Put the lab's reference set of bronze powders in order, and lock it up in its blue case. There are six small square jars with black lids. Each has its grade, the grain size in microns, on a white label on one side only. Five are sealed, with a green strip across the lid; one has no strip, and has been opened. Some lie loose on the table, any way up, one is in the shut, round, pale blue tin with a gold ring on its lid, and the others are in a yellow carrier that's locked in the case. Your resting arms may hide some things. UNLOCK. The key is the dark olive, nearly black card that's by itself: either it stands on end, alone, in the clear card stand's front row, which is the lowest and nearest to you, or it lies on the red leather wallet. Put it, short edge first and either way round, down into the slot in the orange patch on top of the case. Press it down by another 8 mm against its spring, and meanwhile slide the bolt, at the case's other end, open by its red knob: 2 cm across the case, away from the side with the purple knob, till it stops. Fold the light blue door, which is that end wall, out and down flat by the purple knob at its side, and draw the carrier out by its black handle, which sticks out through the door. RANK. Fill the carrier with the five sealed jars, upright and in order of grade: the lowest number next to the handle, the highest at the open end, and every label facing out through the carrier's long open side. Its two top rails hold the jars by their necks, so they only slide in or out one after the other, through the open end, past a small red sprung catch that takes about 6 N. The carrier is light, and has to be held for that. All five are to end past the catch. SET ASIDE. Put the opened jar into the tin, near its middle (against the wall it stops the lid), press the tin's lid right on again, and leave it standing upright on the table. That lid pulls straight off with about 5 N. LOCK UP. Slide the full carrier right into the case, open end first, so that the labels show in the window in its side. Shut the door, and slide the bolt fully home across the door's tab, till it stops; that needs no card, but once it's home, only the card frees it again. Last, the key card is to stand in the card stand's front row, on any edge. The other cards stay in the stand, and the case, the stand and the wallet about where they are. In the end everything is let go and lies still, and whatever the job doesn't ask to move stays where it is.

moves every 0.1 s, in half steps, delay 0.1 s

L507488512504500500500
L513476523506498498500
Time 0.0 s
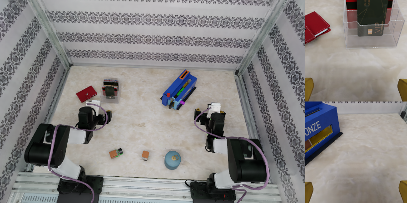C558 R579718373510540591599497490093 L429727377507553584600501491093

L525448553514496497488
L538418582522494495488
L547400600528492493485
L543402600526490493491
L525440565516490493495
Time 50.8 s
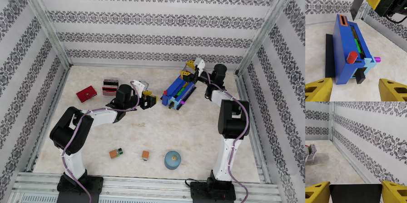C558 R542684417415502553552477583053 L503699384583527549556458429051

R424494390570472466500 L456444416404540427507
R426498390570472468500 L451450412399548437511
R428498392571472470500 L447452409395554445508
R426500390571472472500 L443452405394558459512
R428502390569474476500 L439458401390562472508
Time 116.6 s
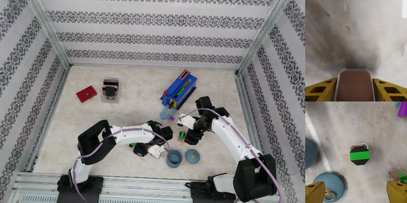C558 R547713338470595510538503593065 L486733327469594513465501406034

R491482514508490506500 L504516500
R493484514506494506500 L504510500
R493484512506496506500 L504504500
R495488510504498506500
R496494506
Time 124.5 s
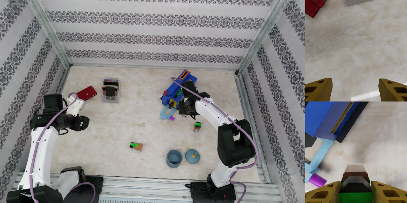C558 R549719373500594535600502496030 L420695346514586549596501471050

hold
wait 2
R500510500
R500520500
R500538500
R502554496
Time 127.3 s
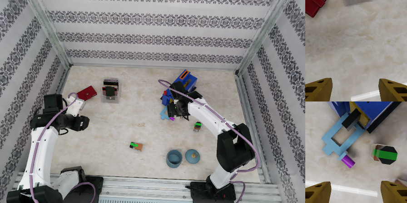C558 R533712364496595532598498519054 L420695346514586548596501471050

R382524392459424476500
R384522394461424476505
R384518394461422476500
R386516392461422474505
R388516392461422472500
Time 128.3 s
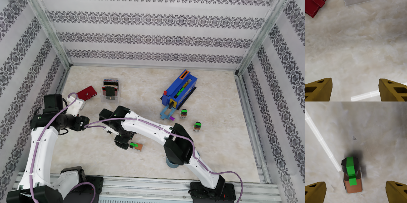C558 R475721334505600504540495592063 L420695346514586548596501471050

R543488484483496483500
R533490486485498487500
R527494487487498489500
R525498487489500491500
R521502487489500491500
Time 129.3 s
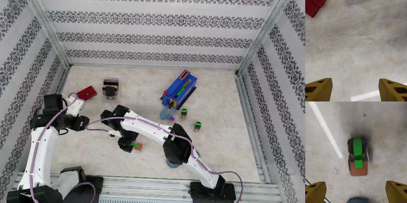C558 R481720329515599494534501594063 L420695346514586548596501471050

hold
R502510500
R506524500502498500500
R508548502502494500500
R502562508504492506500
R495560514509492512500
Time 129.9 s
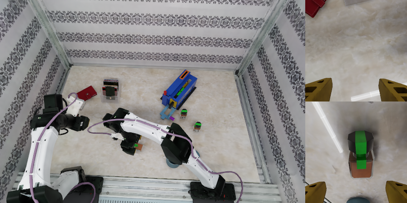C558 R485727326521597490533502594063 L420695346514586548596501471050

R487552521511492515500
R477536523513494519500
R473526523515496519500
R475510521513498517500
R475496519513498515500
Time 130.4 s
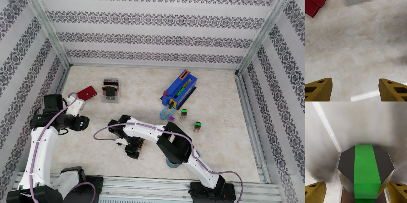C558 R488739326522597489530503595063 L420695346514586548596501471050

R475494519511498515500
R475494519513498515500
R475494519513498515500
R475494519511498515500
R477494519511498513500
R481494515509500510500
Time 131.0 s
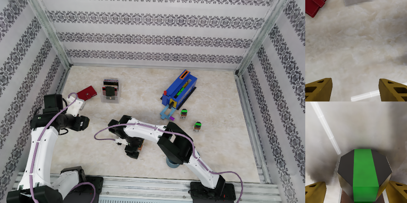C558 R486739327519598491530503595063 L420695346514586548596501471050

R488492509506500506460
R498492504502500502460
R502494500502500500460
R506494498500500498468
R506494498500500498468
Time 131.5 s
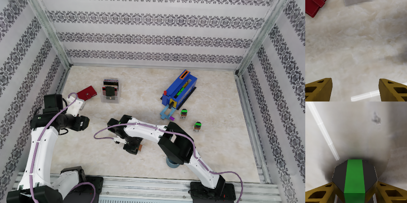C558 R484739328514599495529501596034 L420695346514586548596501471050

R506494498500500498468
R506478498
R506460498
R514422503498502500490
R522386507496506504490
R539354520495510510490
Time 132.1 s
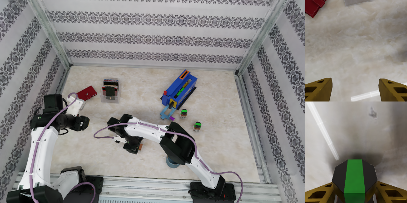C558 R484735329514599495530501595034 L420695346514586548596501471050

R555338525491512516490
R576344530487514519490
R586358530481514519490
R596396533480520541490
R600426539479528565490
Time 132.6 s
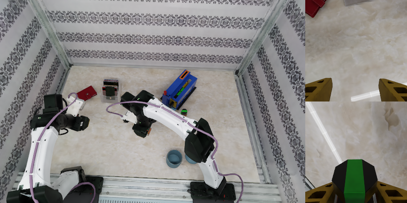C558 R496706340499600496540504591034 L420695346514586548596501471050

R607460549488530585490
R588476574505530602490
R567486595528522607490
R558482609544516608490
R556472619563508603490
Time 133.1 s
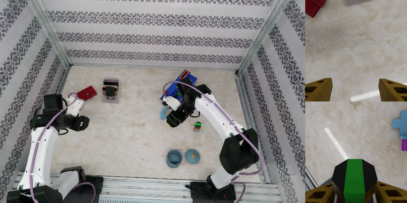C558 R526701347460592496559529576034 L420695346514586548596501471050

R563460625579504598490
R571458625597500587490
R576456624608498577490
R566466609601492557490
R553478597592486541490
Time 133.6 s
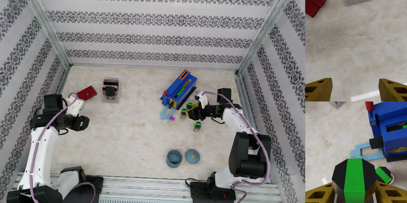C558 R548706366425557535559532574034 L420695346514586548596501471050

R536500576569484526490
R527518557553484519490
R520528541543484514490
R522540535537486512490
R519552527531488510490
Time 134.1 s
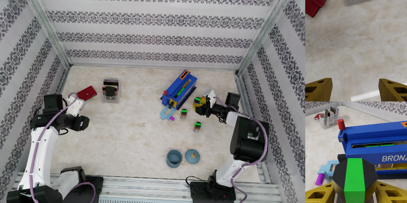C558 R559711381420530552557511582034 L420695346514586548596501471050

R519556525529488511490
R519558523526490509490
R521558523526490509490
R513534517522490509490
R505508512520488507490
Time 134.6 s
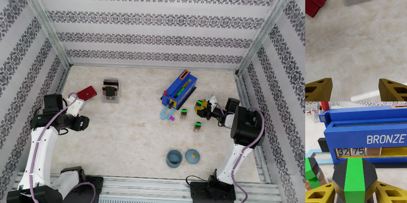C558 R565725385420523555557505582034 L420695346514586548596501471050

R496486508518488505490
R494484506516488505490
R494488506512488505490
R494488504512488507490
R496494502508490506490
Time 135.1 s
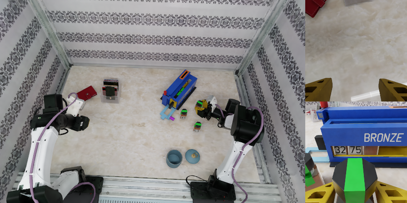C558 R566725386419520555556501583034 L420695346514586548596501471050

R496502498504494506490
hold
hold
hold
hold
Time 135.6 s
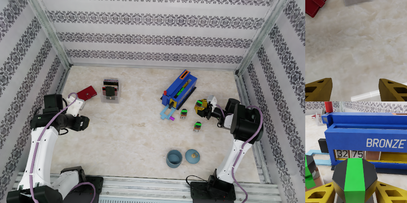C558 R565724386416516552553499585034 L420695346514586548596501471050

hold
hold
R498526502 L522506507502502502500
R494548504 L547510514504504502500
R494554504 L588518528508508502500
R494542506 L608528542514506503500
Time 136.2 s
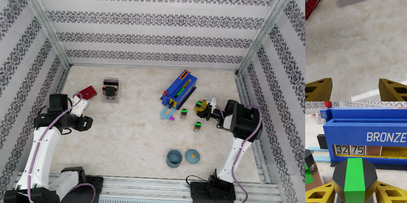C558 R565727386416516552553500585034 L424695346516587547595501468050

R499514510506500498490 L623536552518504501494
R501502510506502498490 L623538564520498501494
R500502506 L622536572522494499493
R496502504 L626532576526494495500
R496502502500500498518 L628528578528496491495
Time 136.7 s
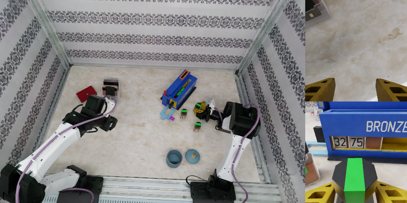C558 R565732387416515552553500585034 L454701351522584549588505453042

R496504502498500498518 L634524577529498488500
R498504502498502498516 L638518579531500486495
R498504502 L648506580533502482500
R506500496 L655494586535502476495
R512492491 L657492586535504472500
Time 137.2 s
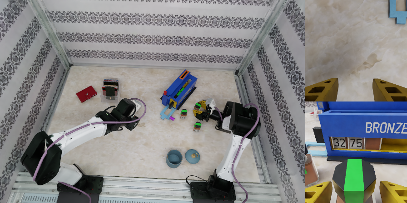C558 R565732387416514552553499585050 L480711359527580553584507447035

R529474480 L656496580531504470495
R542454468 L656500576529506470500
R553426447488506495500 L660500574526508469495
R548410425477510489500 L662500572526508467500
R525412399455522480500 L613494554521504473500
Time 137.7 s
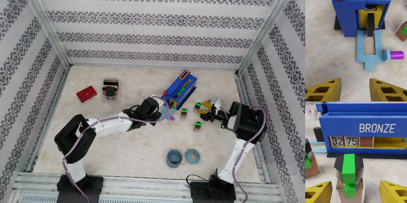C558 R573726384419518555556499583050 L510716370541570559580504440028

R506428378435536473500 L564488535515502479500
R497448360418548470500 L525484523511498485500
R501462356412558466500 L517484521509498488500
R506470353410566467500 L515488519509498489500
R506476347410572467500 L515490519507498490500
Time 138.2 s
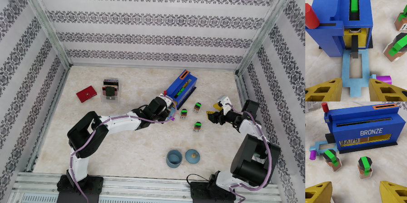C558 R577704367442549565575503566050 L519716373546564561579501439027

R508478341416578464500 L513492517508498492500
R518468343424584458500 L509498514504498494500
R522480383444564469500 L503500510
R528500418461548480500 L500500506
R529522448470532492500
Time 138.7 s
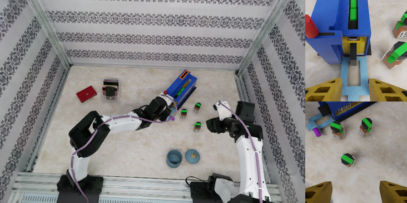C558 R575694345479580557594500534050 L521715375549561563579500439027

R520518465480520495500
R515508477488512497500
R509502484494508498500
R505498488496506498500
R504494494
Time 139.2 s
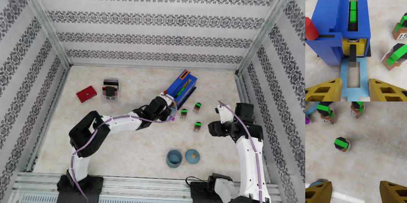C558 R578697340487586549597501524050 L521715375549560563579499439027

R502492498
R500492500
R498494500
R498496500
hold
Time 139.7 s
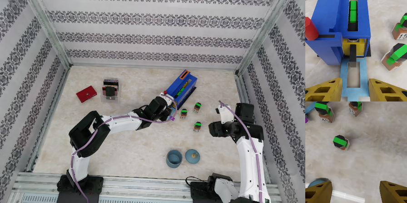C558 R578696339488586549598501522050 L521715375549560563579499439027

hold
hold
L504512508
L509522516
L515536527
L518540535
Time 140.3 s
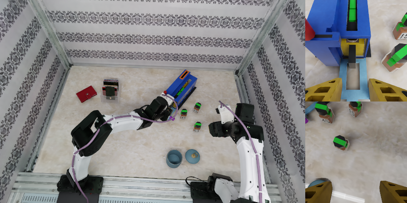C558 R578696339488586549598501522050 L523718376548561563579500439027

L518532537502498498500
L520520533
L519510527504502496500
L519504523506502496500
L513500519
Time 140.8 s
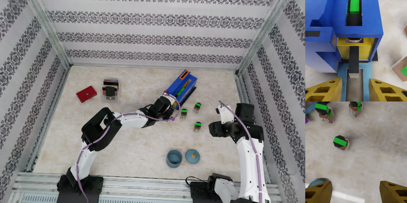C558 R578696339488586549598501522050 L526725382547562563580500440027

L511502515
L511502515
L511504515
L511506515
L509506516
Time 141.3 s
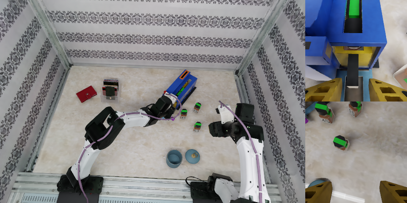C558 R578696339488586549598501522050 L528727384547561564581500441027

L507500512
L504496508
L504494506
L504494504
L504496504
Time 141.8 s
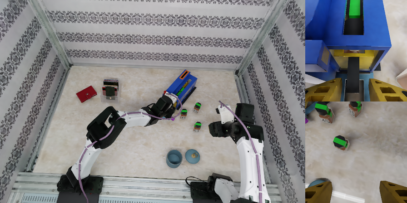C558 R578696339488586549598501522050 L528728385547561564581500441027

L502498504
hold
hold
hold
L502500498498502500495
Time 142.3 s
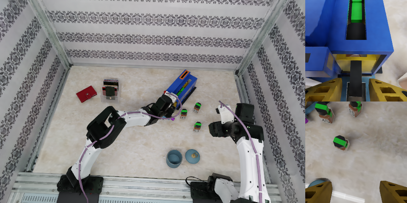C558 R578696339488586549598501522050 L528727386547560565581501441027

L502502496498502500495
L502500498498500500494
L500502498498500500494
L500502498498500500494
L500504498498500500494
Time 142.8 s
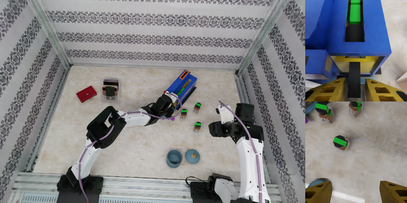C558 R578696339488586549598501522050 L529727386548560564580500440018

L498504498498500500494
L498504498498500500495
L500502498500500500495
L500502498500500500495
L500504496500500502495
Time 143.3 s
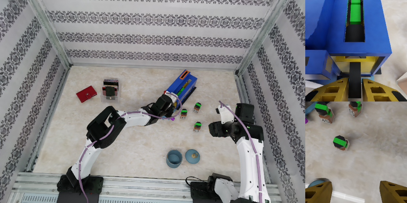C558 R578696339488586549598500522050 L529727386548560564580500440012

L489504487500500502507
L481506477
L466506462
L453506446
L436506429494498504500
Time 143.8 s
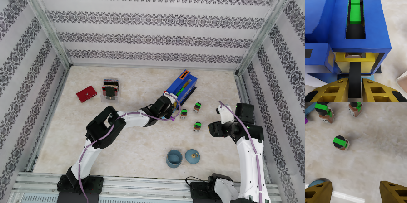C558 R578696339488586549598500522050 L528727386549558565580500440012

L434506419494498506500
L434506419494496504500
L442506427496496504500
L449506437496496504500
L462504454496494504500
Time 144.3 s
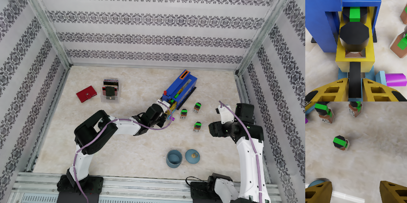C558 R578696339488586549598500522050 L519727374550559564579499439012

L466504458496496504500
L466504460496496504500
L464506458496496504500
L466506460496496506500
L468506464496496506500
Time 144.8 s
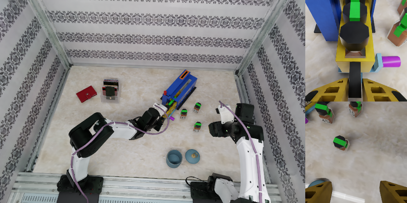C558 R578696339488586549598501522050 L514727369550558564579499439012

L470504463496496506500
L468504464496496504500
L468504464498496504500
L472506467498496504500
L477504475498496506500
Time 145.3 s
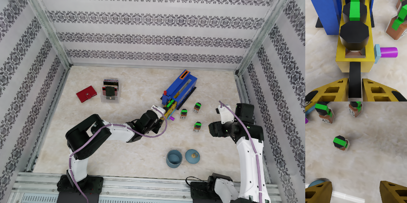C558 R578696339488586549598501522050 L512727366550558564579499439012

L479504479496496506500
L479504479496496506500
L481504479496496506500
L481504479496496506500
L481504481496496506500
L485504489498496504500
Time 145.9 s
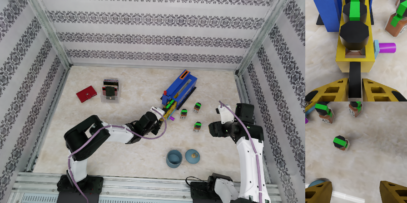C558 R578696339488586549598501522050 L511727364550559564579499439012

L490504495
L492504500
L494504500
L494504500
L494504502
L494504502
L496504502
L496504502
L496504502
L496504502
L496504502
L496504502
L496504502
L496502500
hold
hold
L496502500
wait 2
L498502500498500502514
